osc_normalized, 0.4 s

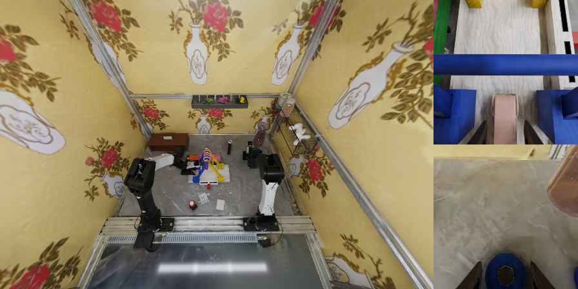R 513 -305 26, 82 -1 -58, -1 -100 0, 50. L 329 120 46, 1 -59 -81, -100 -2 0, 37. Camera -134 -53 893, 65 0 -76, 0 -100 -1

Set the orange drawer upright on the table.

[-0.006, 0.000, 0.217, 0.000, 0.019, -0.003, -0.07, -0.010, 0.069, 0.191, -0.005, 0.016, -0.006, 0.20]
